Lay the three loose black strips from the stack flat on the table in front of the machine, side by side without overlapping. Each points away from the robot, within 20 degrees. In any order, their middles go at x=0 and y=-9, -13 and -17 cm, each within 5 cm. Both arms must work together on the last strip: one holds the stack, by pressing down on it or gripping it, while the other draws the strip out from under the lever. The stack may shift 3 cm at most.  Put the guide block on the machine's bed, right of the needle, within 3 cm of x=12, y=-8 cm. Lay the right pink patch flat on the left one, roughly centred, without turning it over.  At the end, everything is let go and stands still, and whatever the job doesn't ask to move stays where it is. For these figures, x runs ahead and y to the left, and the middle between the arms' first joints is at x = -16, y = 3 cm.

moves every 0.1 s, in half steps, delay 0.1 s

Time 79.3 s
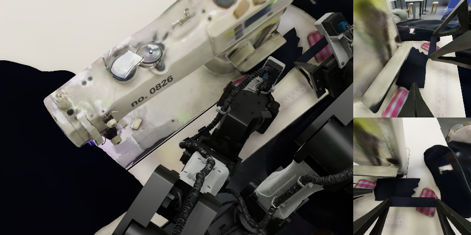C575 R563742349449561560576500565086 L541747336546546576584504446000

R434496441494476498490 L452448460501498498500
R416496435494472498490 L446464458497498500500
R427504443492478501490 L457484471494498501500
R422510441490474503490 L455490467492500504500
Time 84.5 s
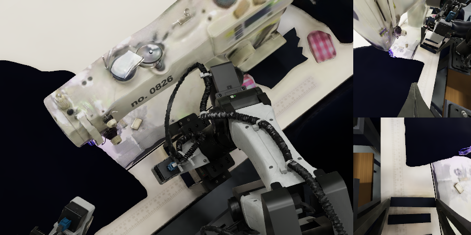C575 R500750294447581476448491585086 L463726271541561568586499449000

R496504489
R495500493
R497500498498500503514
R498498499498500503508
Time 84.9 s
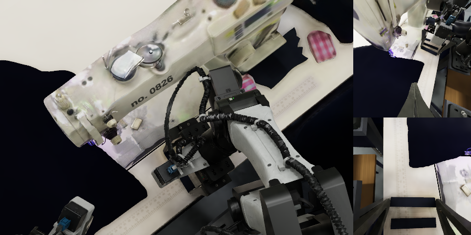C575 R499750293447581475448492585087 L463726271541561568586499449000

R498500499499500502506
hold
hold
hold
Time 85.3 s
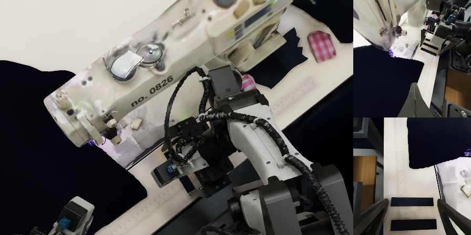C575 R499750293446580474448493585093 L463726271541561568586499450000

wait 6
R497482513516500505500
R493468528533500510500
R506460538531510509500
R520464539519520505500
R539476531497534498500
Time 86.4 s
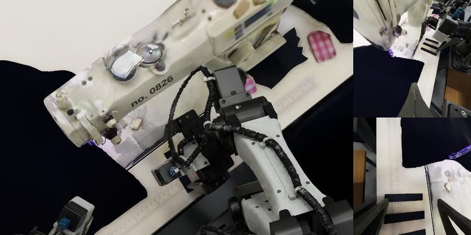C575 R499746297442580487451478585093 L463726271540561568586499450000

R549478525485538496500
R553474523480540497495
R554472522477540497495
R553474516474540500495
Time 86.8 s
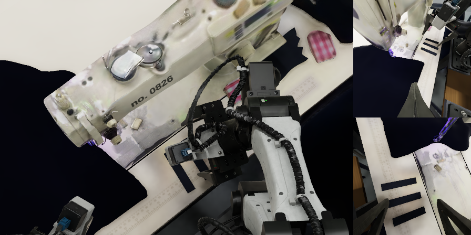C575 R507744303441580498473482595090 L463726271540561568586499450000

R552474515472542503500
R552474521477542507500
R552472528479542511500
R553472536485542513494
